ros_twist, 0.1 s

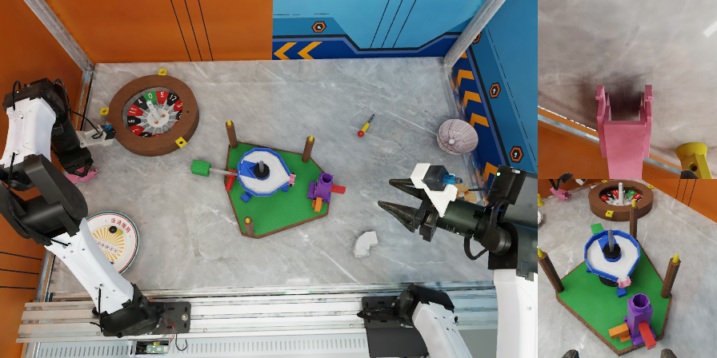R 213 -214 274, 50 75 -42, 83 -55 1, 44. L 381 516 66, -18 23 -96, -77 -64 -1, 58. Camera 33 21 837, 36 -1 -93, -3 -100 0

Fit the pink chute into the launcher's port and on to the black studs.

right_twist: {linear: {x: 0.000, y: 0.000, z: 0.000}, angular: {x: 0.00, y: 0.00, z: 0.00}}
right_gripper: {position: 0.044}
left_twist: {linear: {x: -0.001, y: 0.013, z: -0.032}, angular: {x: 0.00, y: 0.00, z: 0.00}}
left_gripper: {position: 0.058}
